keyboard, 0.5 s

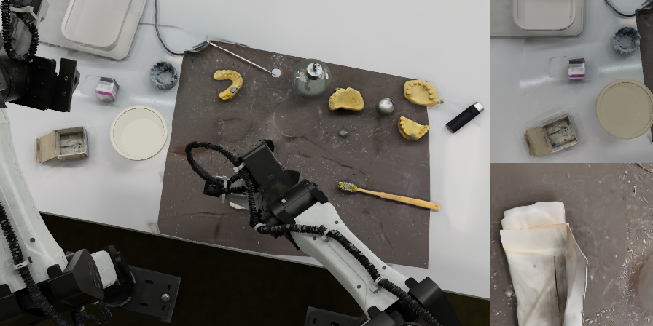R 38 1047 203, -12 95 28, 19 -26 95, 9. L -283 791 328, 11 88 46, 97 0 -24, 94. Camera 1101, 0 97 24, 100 0 0

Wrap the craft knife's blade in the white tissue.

R> a1 f6 s19 i18 q2 l2 x5
